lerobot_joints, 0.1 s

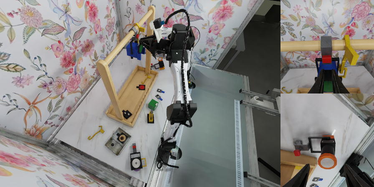R joints -12 104 89 -86 11 51, 278 -395 150, -22 -15 -97, -85 -45 26, 69. L joints -67 102 123 -26 -65 -4, 304 -29 518, 100 -2 -3, -2 -100 -2, 17. Camera 92 508 883, 22 -52 -83, -92 -38 -1
{"right_j1.pos": -11.7, "right_j2.pos": 103.5, "right_j3.pos": 89.0, "right_j4.pos": -86.3, "right_j5.pos": 11.2, "right_j6.pos": 51.3, "right_grip.pos": 74, "left_j1.pos": -66.6, "left_j2.pos": 102.5, "left_j3.pos": 123.0, "left_j4.pos": -25.9, "left_j5.pos": -65.4, "left_j6.pos": -3.8, "left_grip.pos": 19}

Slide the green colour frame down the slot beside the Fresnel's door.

{"right_j1.pos": -11.7, "right_j2.pos": 103.5, "right_j3.pos": 89.0, "right_j4.pos": -86.3, "right_j5.pos": 11.2, "right_j6.pos": 51.3, "right_grip.pos": 74, "left_j1.pos": -66.8, "left_j2.pos": 100.4, "left_j3.pos": 118.4, "left_j4.pos": -22.7, "left_j5.pos": -65.6, "left_j6.pos": -3.6, "left_grip.pos": 3}
